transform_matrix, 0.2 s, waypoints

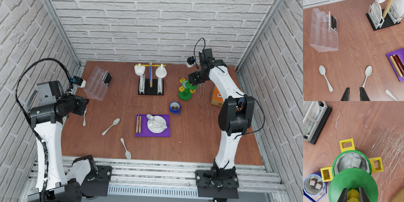R 481 -201 166, 38 22 -90, 47 -88 -2, 17. L 250 312 289, 68 -20 -70, -29 -96 -1, 14. Camera -150 -5 932, 54 3 -84, 4 -100 -1
right matrix: 0.799 0.470 0.376 0.481 0.415 -0.882 0.223 -0.201 0.436 -0.023 -0.899 0.166; gripper: 0.017
left matrix: 0.669 -0.292 0.683 0.250 -0.209 -0.956 -0.204 0.312 0.713 -0.007 -0.701 0.289; gripper: 0.014

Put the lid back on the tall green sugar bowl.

right matrix: 0.756 0.494 0.429 0.498 0.428 -0.870 0.246 -0.191 0.495 -0.002 -0.869 0.172; gripper: 0.011
left matrix: 0.668 -0.293 0.684 0.250 -0.211 -0.956 -0.204 0.312 0.714 -0.008 -0.700 0.289
